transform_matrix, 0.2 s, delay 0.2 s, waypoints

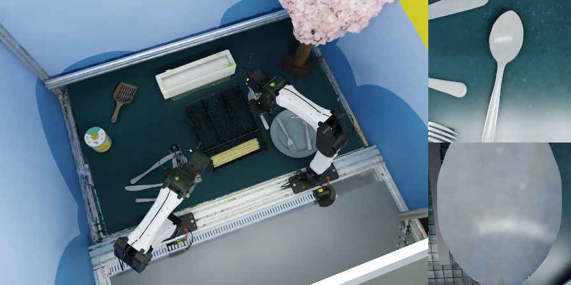R 315 -177 119, 13 3 -99, 5 -100 -3, 8. L 154 188 189, 38 1 -93, 1 -100 -1, 21. Camera -124 168 1364, 28 -10 -95, -33 -94 0
right matrix: 0.990 0.050 0.134 0.315 0.046 -0.998 0.033 -0.177 0.136 -0.026 -0.990 0.119; gripper: 0.008
left matrix: 0.926 0.009 0.377 0.154 0.004 -1.000 0.012 0.188 0.377 -0.010 -0.926 0.189; gripper: 0.021

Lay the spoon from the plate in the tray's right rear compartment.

right matrix: 0.990 -0.009 0.138 0.365 -0.010 -1.000 0.010 -0.121 0.138 -0.011 -0.990 0.068; gripper: 0.000
left matrix: 0.926 0.014 0.378 0.154 0.011 -1.000 0.010 0.188 0.378 -0.006 -0.926 0.189
